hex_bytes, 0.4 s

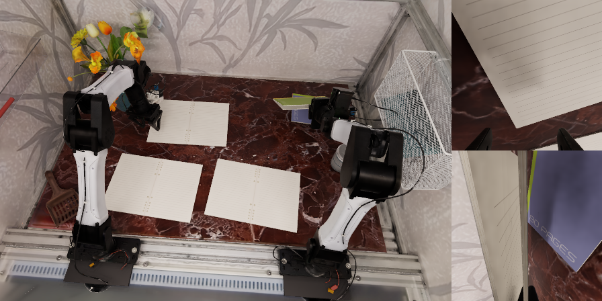R 322 751 655, -10 55 83, 4 83 -55, 2. L -257 810 607, 12 99 -10, 93 -15 -33, 58. Camera 860, 2 85 53, 100 -2 0

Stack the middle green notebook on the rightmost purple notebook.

94682989676A87586FFFF7F38008028017F2804612
